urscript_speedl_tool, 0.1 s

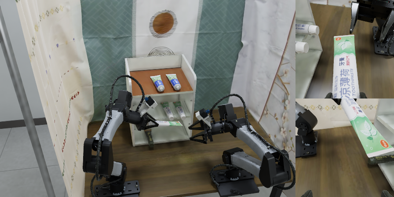R 195 866 1020, -96 28 5, 5 1 100, 75. L 25 811 1028, 86 46 23, 29 -6 -95, 28. Camera 1061, -1 55 83, 100 1 0

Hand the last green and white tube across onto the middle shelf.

speedl(in_tool([0.002, 0.004, -0.010, -0.04, -0.06, 0.02]), a=5) # right
rq_move(47) # right
speedl(in_tool([0.056, -0.100, 0.041, 0.62, 0.01, -0.22]), a=5) # left
rq_move(255) # left
